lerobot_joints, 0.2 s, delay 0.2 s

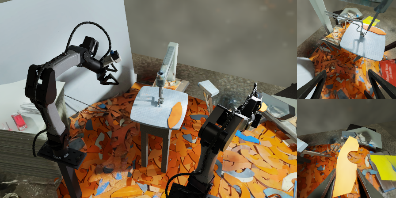R joints -20 93 50 10 -2 -3, 431 -455 24, 80 -24 -55, -27 -96 2, 46. L joints -1 87 74 -47 41 46, 358 190 116, 38 -66 -65, -87 -50 1, 93. Camera -572 -317 1003, 67 24 -70, 35 -94 1
{"right_j1.pos": -19.7, "right_j2.pos": 93.0, "right_j3.pos": 49.6, "right_j4.pos": 9.7, "right_j5.pos": -2.3, "right_j6.pos": -3.1, "right_grip.pos": 50, "left_j1.pos": -1.5, "left_j2.pos": 86.5, "left_j3.pos": 74.2, "left_j4.pos": -46.5, "left_j5.pos": 40.6, "left_j6.pos": 46.5, "left_grip.pos": 100}

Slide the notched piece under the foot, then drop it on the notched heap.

{"right_j1.pos": -20.2, "right_j2.pos": 92.7, "right_j3.pos": 50.3, "right_j4.pos": 12.1, "right_j5.pos": -2.1, "right_j6.pos": -3.2, "right_grip.pos": 75, "left_j1.pos": -1.5, "left_j2.pos": 86.5, "left_j3.pos": 74.2, "left_j4.pos": -46.5, "left_j5.pos": 40.6, "left_j6.pos": 46.5, "left_grip.pos": 100}
